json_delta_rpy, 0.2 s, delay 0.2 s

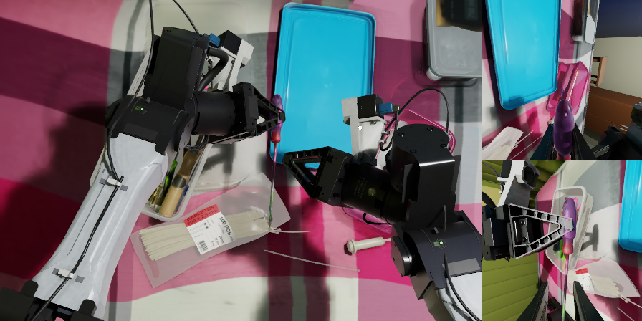R 329 -46 186, 38 76 -53, -1 -57 -82, 28. L 397 -17 157, 11 -81 -58, 2 -58 82, 19. Camera 227 27 861, 15 0 -99, 2 -100 0

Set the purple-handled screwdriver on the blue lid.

{"right": {"position": {"x": 3.2, "y": 7.3, "z": -4.1}, "rotation": {"roll": 0.1, "pitch": 0.2, "yaw": 0.0}, "grip": 0.30}, "left": {"rotation": {"roll": 0.0, "pitch": -0.1, "yaw": -0.1}, "grip": 0.03}}
